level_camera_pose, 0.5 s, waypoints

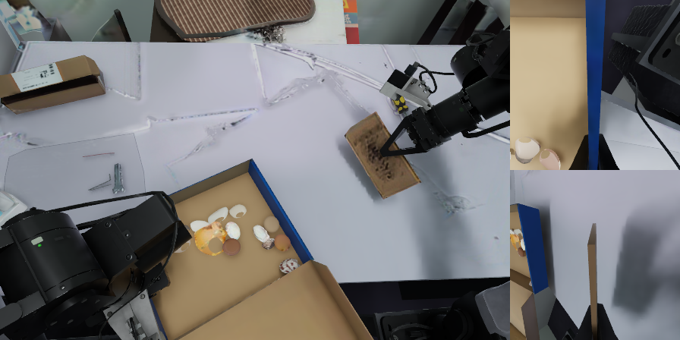R 263 465 263, -61 78 -12, 68 59 43, 3. L -157 484 31, -4 100 2, -88 -2 -48, 7. Camera 560, 3 91 42, 100 -4 0
R566616316439578488568559543003 L461621258496600502412498452007

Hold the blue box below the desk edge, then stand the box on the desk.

R563622322422563497561577517000 L463623279499600500418499442000
